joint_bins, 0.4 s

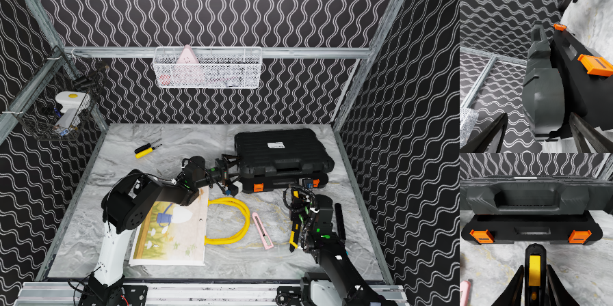R joints -2 53 14 10 -7 -4, 303 -294 99, 87 10 -49, 10 -99 -1, 28. L joints -35 126 66 54 31 79, 414 -91 122, 40 -91 -10, -27 -1 -96, 76. Camera -129 -58 891, 62 1 -78, 1 -100 0

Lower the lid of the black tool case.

128 128 128 128 128 128 59 126 133 137 125 125 128 206
